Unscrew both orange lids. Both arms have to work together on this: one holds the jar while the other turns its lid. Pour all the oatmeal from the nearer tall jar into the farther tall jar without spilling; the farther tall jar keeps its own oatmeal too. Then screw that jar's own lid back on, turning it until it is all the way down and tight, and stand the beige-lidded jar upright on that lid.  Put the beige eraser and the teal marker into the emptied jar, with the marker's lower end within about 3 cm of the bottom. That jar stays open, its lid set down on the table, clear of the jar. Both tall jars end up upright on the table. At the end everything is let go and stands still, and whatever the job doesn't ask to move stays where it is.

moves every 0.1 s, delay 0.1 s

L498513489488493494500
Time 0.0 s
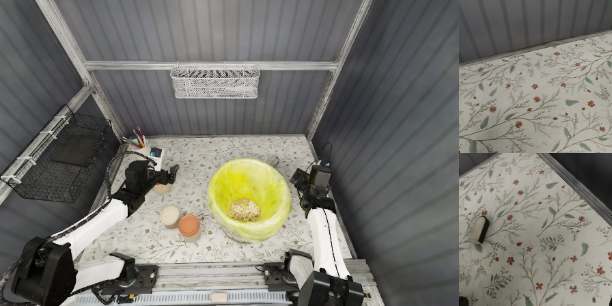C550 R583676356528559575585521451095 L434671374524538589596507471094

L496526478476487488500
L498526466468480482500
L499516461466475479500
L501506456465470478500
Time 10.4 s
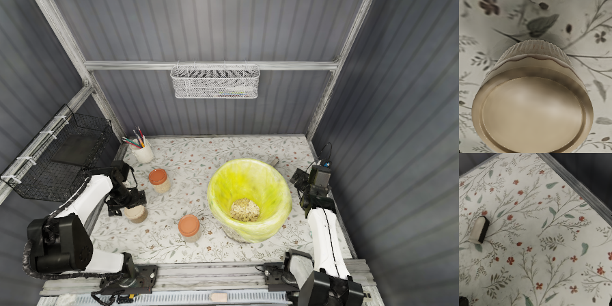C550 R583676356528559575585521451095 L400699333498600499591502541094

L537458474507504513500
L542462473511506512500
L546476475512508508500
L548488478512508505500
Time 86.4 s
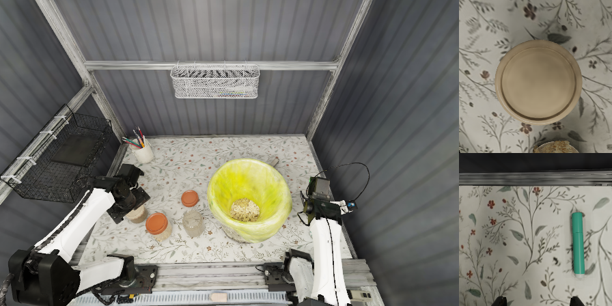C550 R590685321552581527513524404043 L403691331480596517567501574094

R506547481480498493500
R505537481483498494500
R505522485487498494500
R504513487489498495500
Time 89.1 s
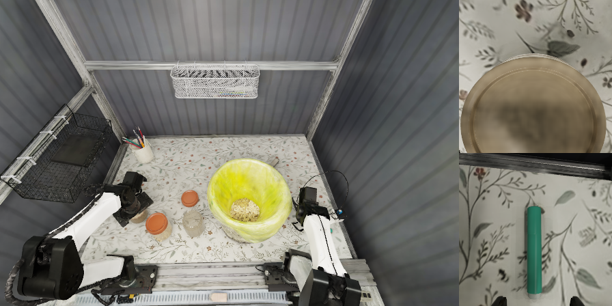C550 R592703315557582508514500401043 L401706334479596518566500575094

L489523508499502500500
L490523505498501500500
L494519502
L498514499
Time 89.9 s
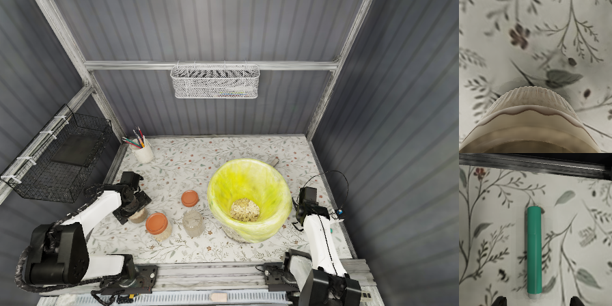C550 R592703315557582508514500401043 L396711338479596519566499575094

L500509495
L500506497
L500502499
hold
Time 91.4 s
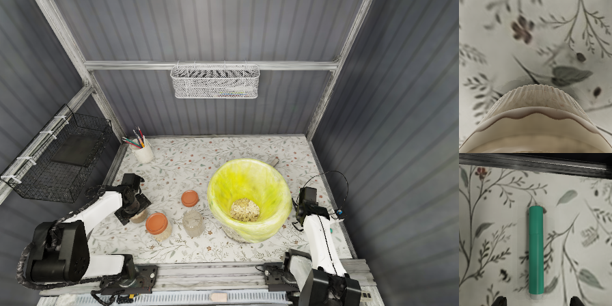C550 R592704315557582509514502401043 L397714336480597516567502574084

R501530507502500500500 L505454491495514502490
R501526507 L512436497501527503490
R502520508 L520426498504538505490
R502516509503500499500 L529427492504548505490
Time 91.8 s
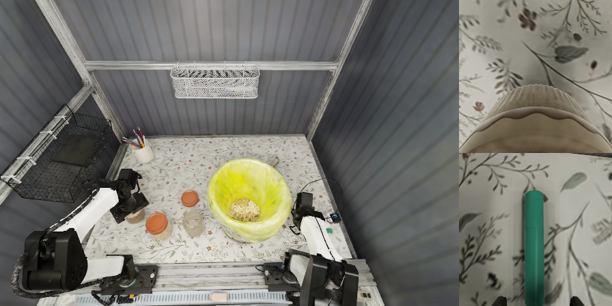C550 R592714315556582508514500401043 L398702334481597514577506563084

R502514508503500499500 L533432486503553505490
R501516503501500499500 L537443479501554502490
R501517499499500500500 L540449476499555500490
R501511500 L543460476499552497490
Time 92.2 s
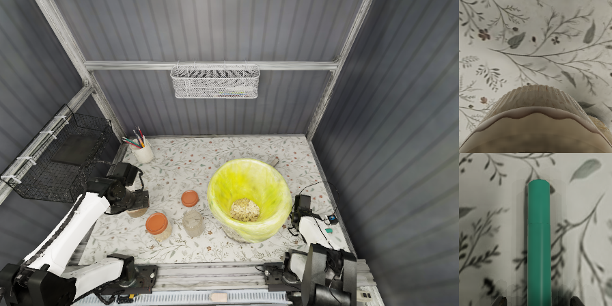C550 R592720316556582509515500401043 L409684331489596526598506518084

R502505502 L544467477500549495490
R502500503 L540485476501541494490
L537497476501534495490
L529505480502524496490
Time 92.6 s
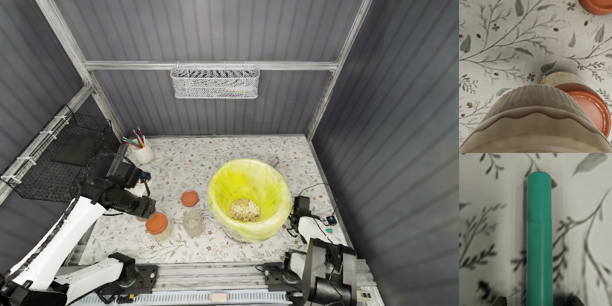C550 R592722316556582509515501401043 L421678323504597524596503471084

L522512483500516497490
L514506492502508498490
L510498501504504497490
L508492506506502496490
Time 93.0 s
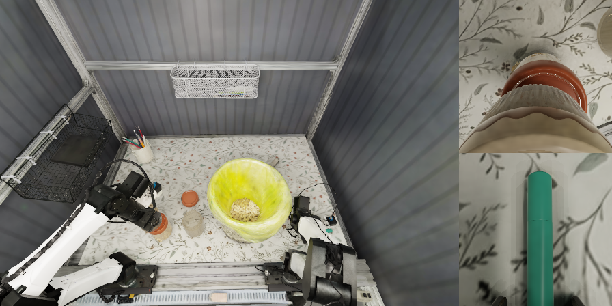C550 R592722316556582509515501401043 L426682316507598518589502455084

L506492506506501496490
L506492505506501496490
L506492505505501496490
L505493504505501497490
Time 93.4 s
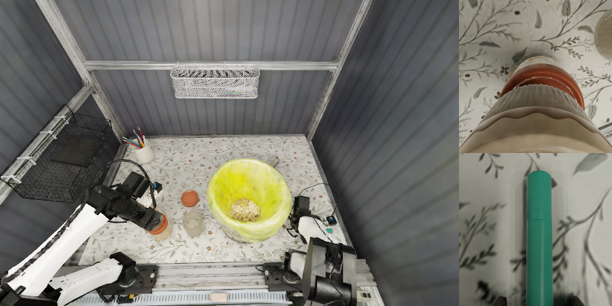C550 R592722316556582509515500401043 L427682317509598520589501455084

L504495503503501498490
L503496502
L502497502
L501498501
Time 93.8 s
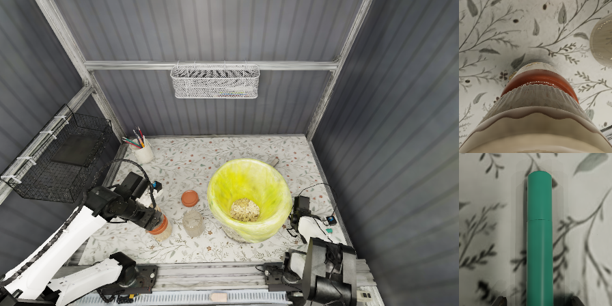C550 R592722316556582509515500401043 L428681318511597523589501454084

L501498501
L501498501
L500498501
L500498501
L500498501
L500498501
L500498501
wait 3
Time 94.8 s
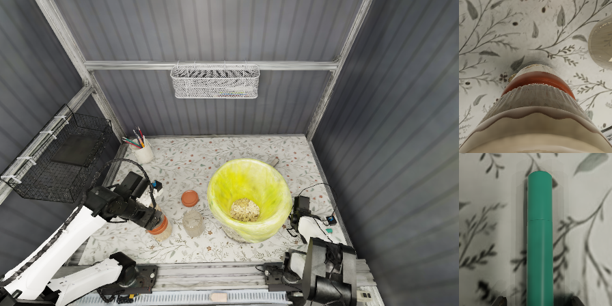C550 R592722316556582509515500401043 L428681318511597524589501454084

hold
L500503500
L500506500
L500508500
L500511499
L499514498
L498516497
L498517497
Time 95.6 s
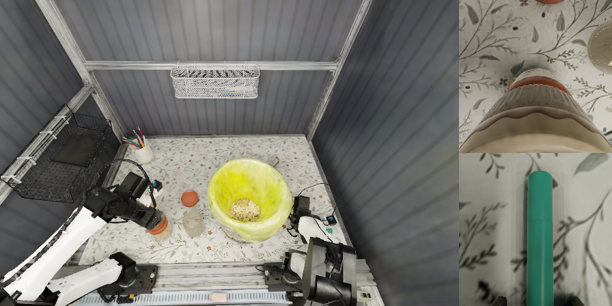C550 R592722316556582509515500401043 L428681319512596525589501454084

L499517497
L499516497
L499516498
L499516498
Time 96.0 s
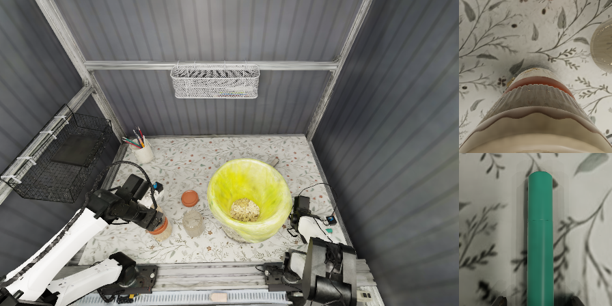C550 R592722316556582509515500401043 L428684318512596525589501454084

L499516498
L498513497
L498511497
L498509497
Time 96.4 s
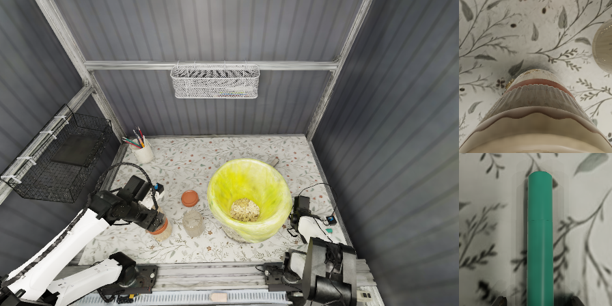C550 R592722316556582509515500401043 L428686319512596525589501454084

L499510496
L498510496
L498510496
L498510496497499501490
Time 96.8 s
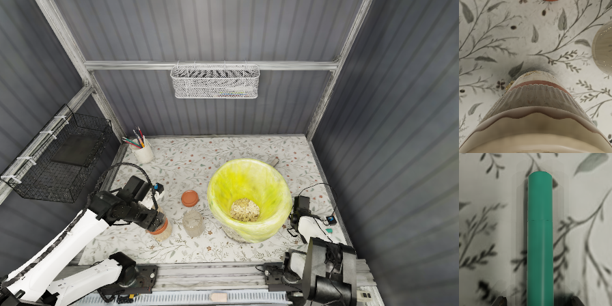C550 R592722316556582509515500401043 L428686319512596526589501454084

L500500500500500500490
hold
hold
hold
R500500500500500499460 L500500500500500500514
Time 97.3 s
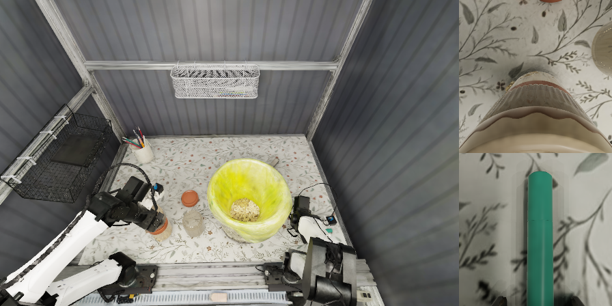C550 R592722316556582509515500401043 L428686319513596527589501454084

R500500500501500500460 L500500500500500500512
R500500500500500500478 L500500500500500500510
R501500499500500500485
R500500500500500500485 L499501498
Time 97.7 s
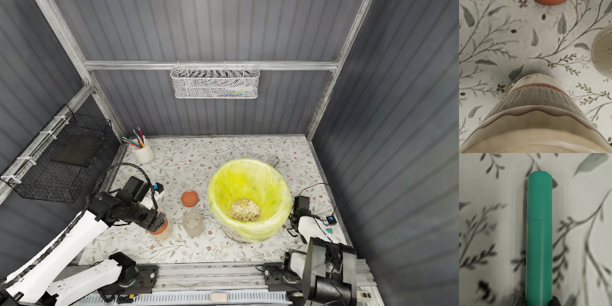C550 R592722316556582509515500401016 L429685319513595527589501454094

R500500500500500500485 L499501498
R497492494497499501490 L496493491497500501500
R494485487493498503490 L492485484495500502500
R492471490493496508490 L492472482496501502500
R489463493493494512490 L493462482497501501500
R488449497497491518490 L496457485498506499500
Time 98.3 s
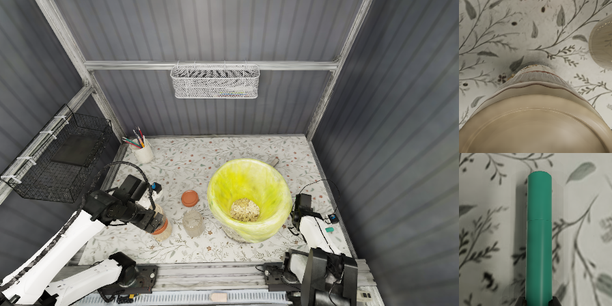C550 R591715315554583508516499401016 L428680317512596526589501454094

R487440497500489521490 L499455487498510498500
R485430496503485520490 L506452502500518495500
R480427496505481518490 L510449518503523491500
R474427496505475512490 L510466534505530488500
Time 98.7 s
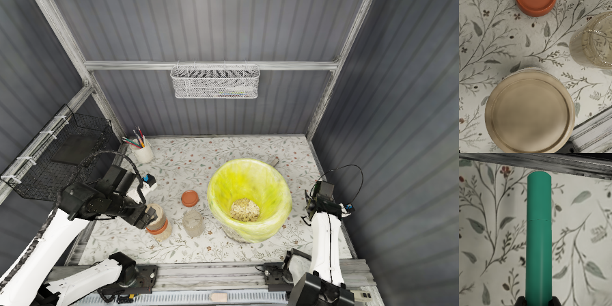C550 R592691318543588518522510403016 L428664317520594528584498446094

R470428497506472508490 L511482541507537485500
R465429500505467501490 L510497546510543484500
R463430503505464496490 L512499554515547482500
R457433507504458490490 L513496555520544483500
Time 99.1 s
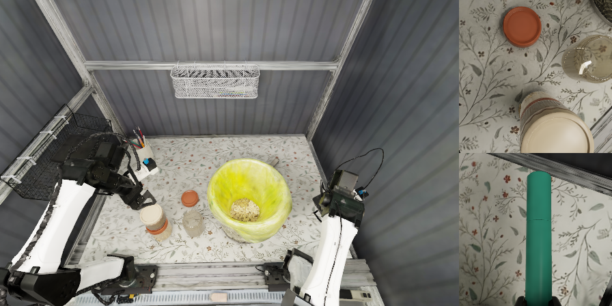C550 R587663318536586537544520412016 L428661331538590520567489426094

R453435510504454486490 L512494553522540484500
R449444510503451484490 L511492541520532486500
R451453510502451483490 L508491532517524489500
R451467510500452482490 L507491518512515492500
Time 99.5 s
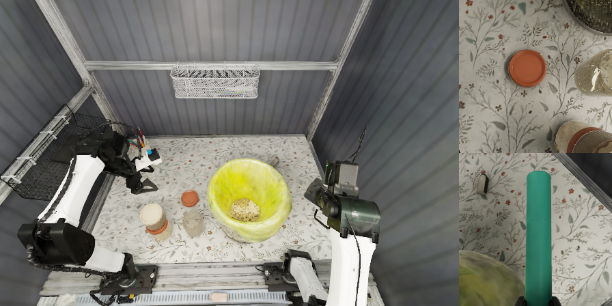C550 R570640321522576561584517448016 L429663348555582516537493407094

R450475510499452481490 L506491508508509494500
R447482508500452481490 L505491502504505495500
R447485506501453480490 L503492501503503496500
R445489503503453480490 L503493501502502496500
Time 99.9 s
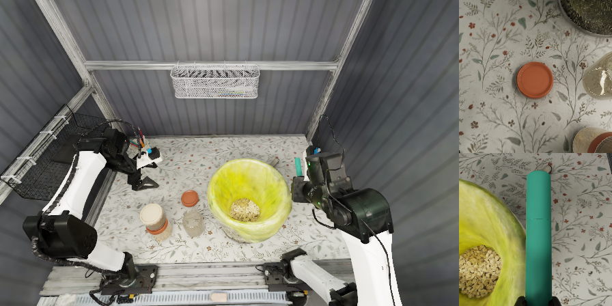C550 R552631323499573568600501501016 L430663350559579516528499404094

R443491502505453479490 L502493501501502496500
R439493500508454479490 L502494501500501497500
R436493499511454479490 L501497500
R432491498516455479490 L501501497
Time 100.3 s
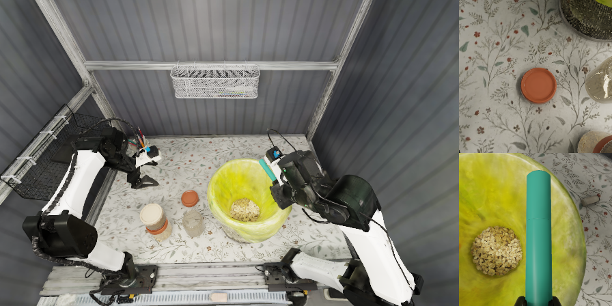C550 R533629322478574564583480552016 L431660352562577518526501404094

R428489499520456480490 L500502497
R423487497525457481490 L500502498
R421487496528458482490 L500502499
R420490494531460480490
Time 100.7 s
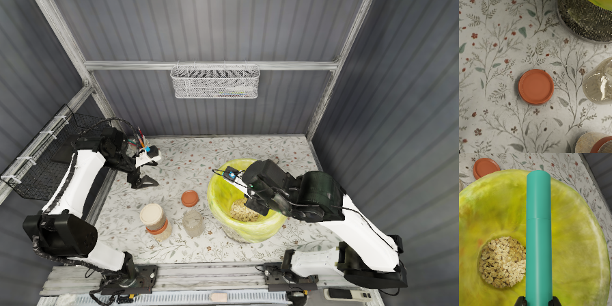C550 R511629318465572560541454579016 L431660351562576517526500403094

R421494493532461478490
R426503493532464473490
R430511494531466469490
R439518497529468465490
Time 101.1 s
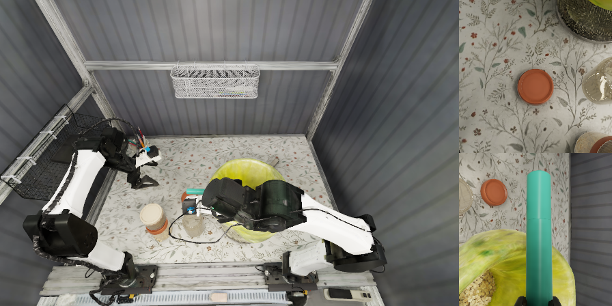C550 R489630315457565563492428569016 L431661351562576516526499403094

R447522499527469462490
R456524503524470460490
R462525504521470459490
R469529507517470457490
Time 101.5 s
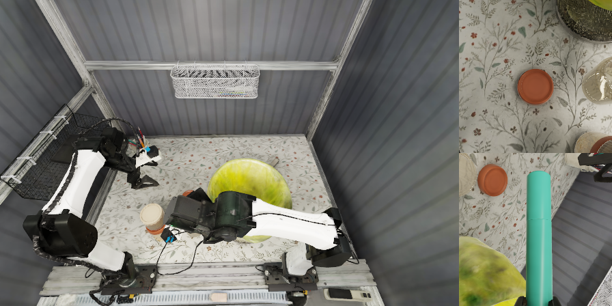C550 R473640315465567566443429541016 L431661351562576516526499403094

R474534509514470455490
R480540512510471453490
R484544515507472453490
R490546519504476457490
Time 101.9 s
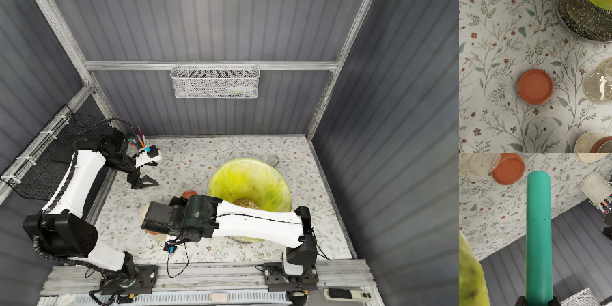C550 R464650317476571566410458512016 L431661351562576516526499403094

R493547520501479461490
R499540516499484470490
R501534512497488478490
R502522505497492487490
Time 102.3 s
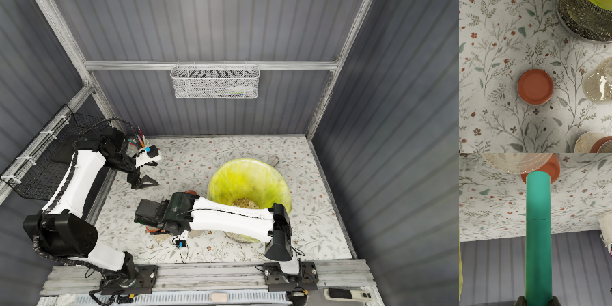C550 R462662325491575566400493495016 L431661351562576516526499403094

R502517500497495492490
R500515497497497494490
R500514497497498496490
R499513497497498496490
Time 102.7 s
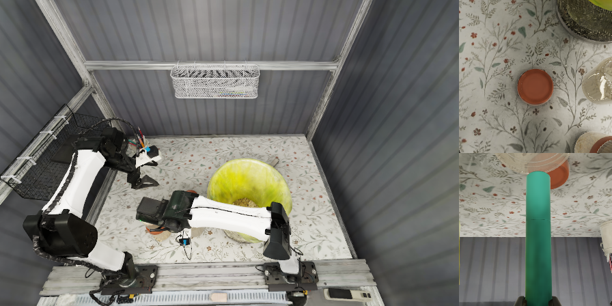C550 R463664326493575566400499491016 L431661351562576516526499403094

R499513497497498496490
R500512497497499497490
R500510498498499497490
R500506499
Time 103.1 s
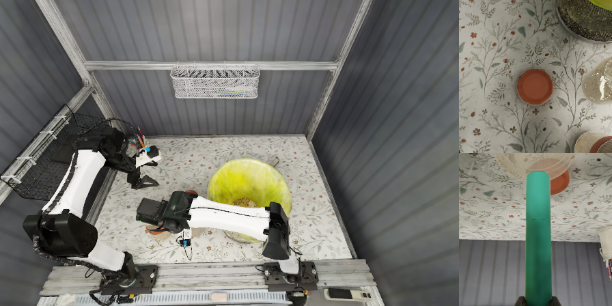C550 R463666325494577564400501490016 L431661351562577516526499403094

hold
hold
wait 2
R497508502500500502490
R493516503501500504490
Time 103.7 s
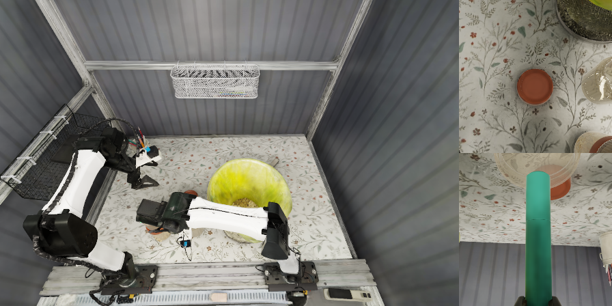C550 R463668325495577563401502489016 L431661351562577516526499403094

R494526503501500504490
R495525503501500505490
R495522503501501506490
R495519504501501507490
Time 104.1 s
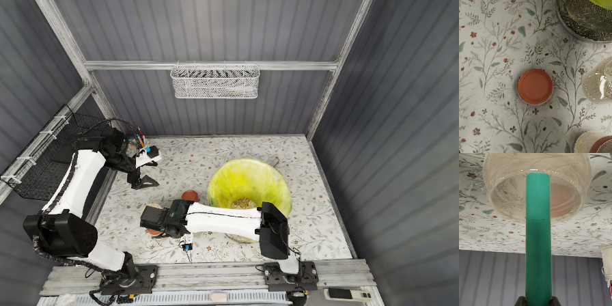C550 R462680325497578563401504489016 L431661351562577516526499403094

R494518504501501508490
R495519503501500507490
R495519503501500507490
R495520503501500506490
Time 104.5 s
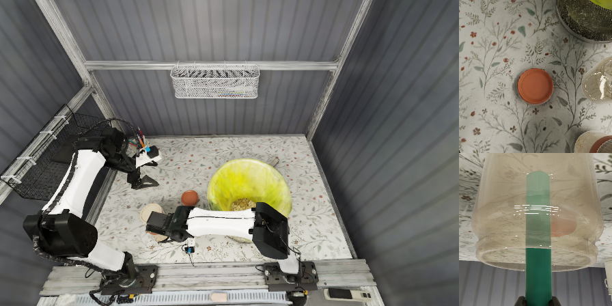C550 R463690326497578563401504490016 L431661351562577516526499403094

R497518503501500505490
R499518503501500503490
R498510502
R497503502
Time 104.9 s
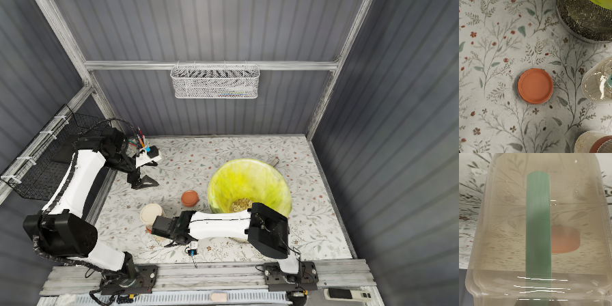C550 R464698326496578563401503489016 L431661351562577516526499403094

R496499502
R498499501
hold
hold
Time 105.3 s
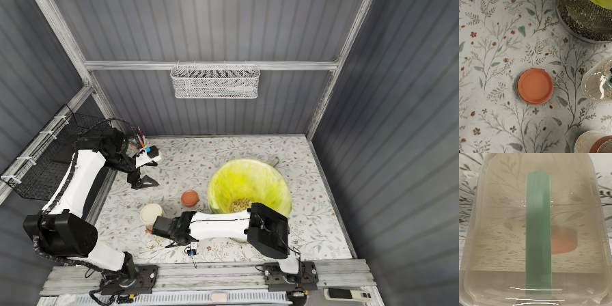C550 R463698326494577563401502489016 L431661351562577516526499403094

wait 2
R501500501500501500514
R501500501500501500509
R501500501500501500507
R500499500
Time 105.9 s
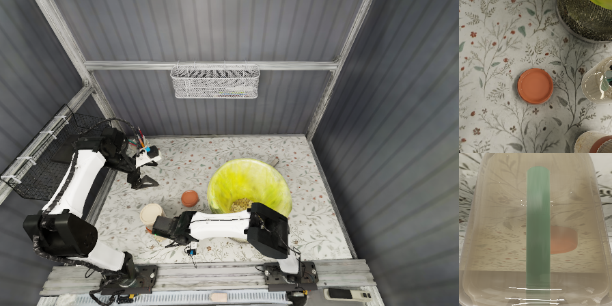C550 R463698326494577563401501489025 L431661351562577516526499403094

hold
hold
hold
R503490500500501499500
R506480499500502498500
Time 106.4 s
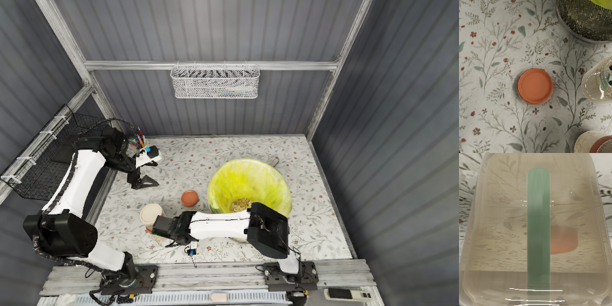C550 R463699326495577563401502490024 L431661351562577516526499403094

R504467496501505502500
R501458493502507506500
R496448486504512514500
R492439478505516521500
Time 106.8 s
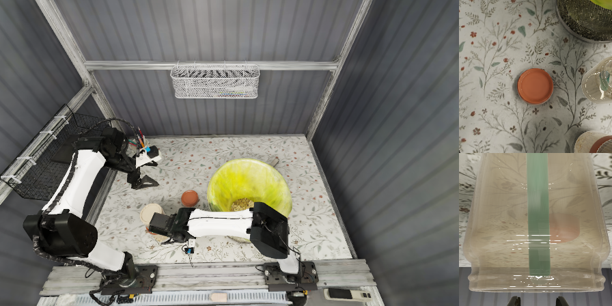C550 R463692326496578563400499495024 L431661351562577516526499403094

R488425469504521532500
R488416466503525540500
R495413469498528546505
R501414472494530549505
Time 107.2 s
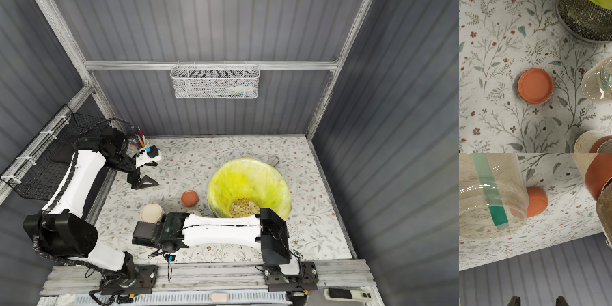C550 R455674316485573566405471511025 L431661351562577516526499403094

R509422481488531550506
R512429487483531550500
R516440497477530548500
R517446502472528547500
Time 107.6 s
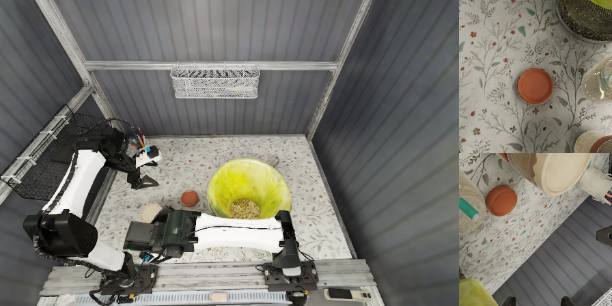C550 R455653310471570565435436540031 L431661351562577516526499403094

R519453510467526547500
R521456520465526546500
R523460527463524547505
R523464530463521547505
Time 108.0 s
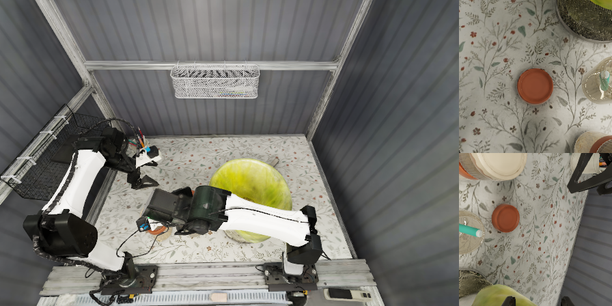C550 R463641316460573556479433572032 L431661351562577516526499403094

R529470539465521546506
R533470545468522546500
R539472550474524544500
R543474552478526541500
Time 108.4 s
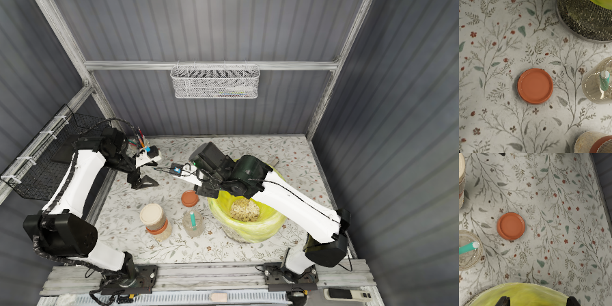C550 R479637334449572548528461588038 L431661351562577516526499403094

R543479552481527536505
R544483554484529532505
R544490553485530528506
R545496553485531526500
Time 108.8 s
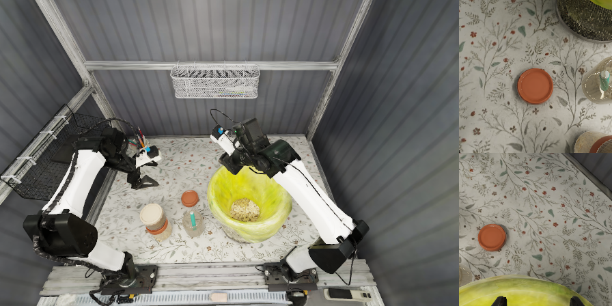C550 R499635355449567554567492574043 L431661351562577516526499403094

R546504554484532524500
R547511555483533523500
R549513554485534523500
R550512553488534523500
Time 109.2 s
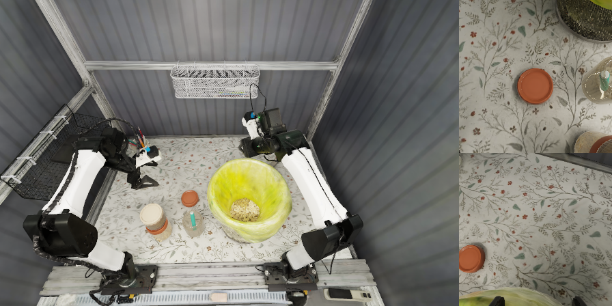C550 R518642373460571558590518541046 L431661351562577516526499403094

R551516551492533521500
R550521552496532518500
R547531550499529513500
R545542548500527508500
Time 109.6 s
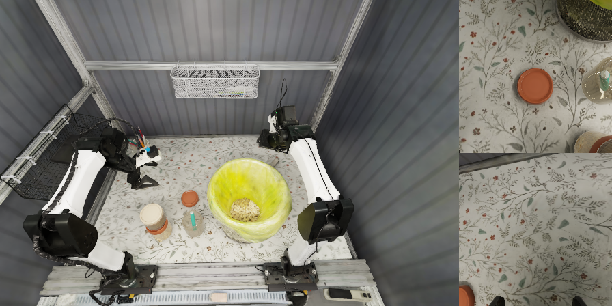C550 R538653388472575560594535500046 L431661351562577516526499403094

R542552543502524503500
R542556540504523498500
R538557531506520495500
R534555527507517492500
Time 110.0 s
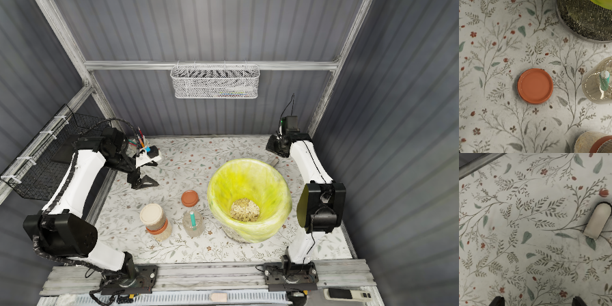C550 R551676397485580558590536474046 L431661351562577516526499403094

R527548520508513492500
R521541517508510493500
R515528513508507495500
R510519511507505496500
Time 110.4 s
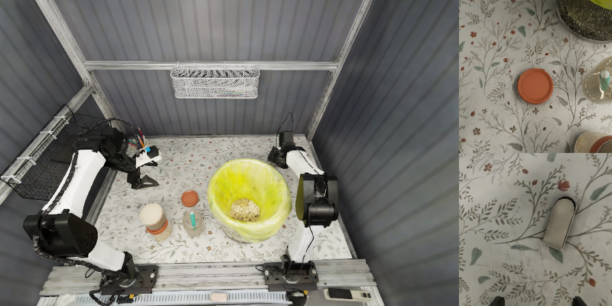C550 R559697398497583556588528462046 L431661351562577516526499403094

R507505511508503497500
R504497511508502498500
R503493511507502499500
R502492510506501499500
